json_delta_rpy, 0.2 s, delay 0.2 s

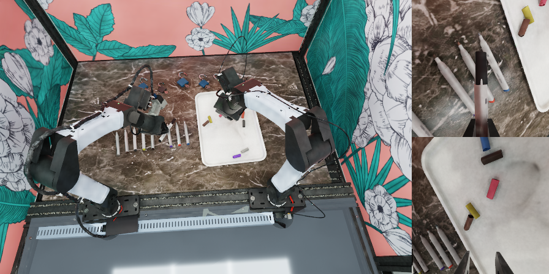R 320 -128 108, 31 24 -92, -45 -82 -36, 25. L 271 102 84, 16 -49 -86, -33 -85 42, 11. Camera -193 -45 888, 47 -1 -88, -6 -100 -2

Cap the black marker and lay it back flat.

{"right": {"position": {"x": 0.6, "y": -20.1, "z": -9.5}, "rotation": {"roll": -3.1, "pitch": 2.7, "yaw": 4.2}, "grip": 0.29}, "left": {"position": {"x": 2.8, "y": 7.4, "z": -6.1}, "rotation": {"roll": 3.9, "pitch": -2.2, "yaw": 4.5}, "grip": 0.00}}
